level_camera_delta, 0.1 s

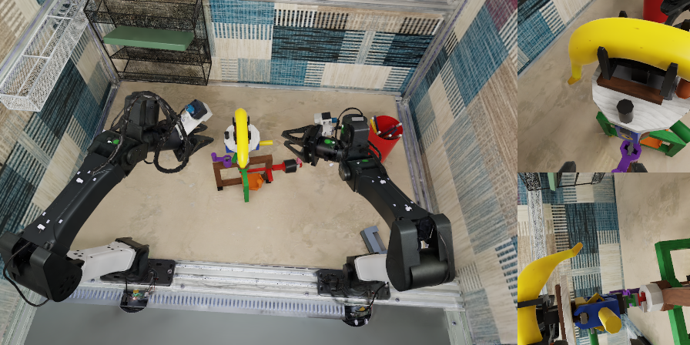R 95 706 506, -87 24 43, 20 97 -12, 35. L -122 656 481, 71 52 48, 48 14 -87, 32. Camera 946, 2 87 49, 100 -2 0

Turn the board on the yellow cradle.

R497492498512498509501 L508495494488520513501
